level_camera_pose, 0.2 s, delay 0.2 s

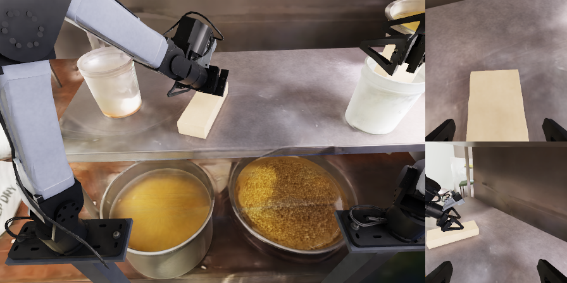R 319 210 491, -69 7 72, 72 -7 69, 91. L -21 389 616, 28 65 71, 93 -2 -36, 91. Camera 471, -1 71 70, 100 2 0
R580552373431507572572493569091 L495597404528565571593498464091

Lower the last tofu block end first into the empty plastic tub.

R578556371426509567568503574092 L494601404522569570595500470092
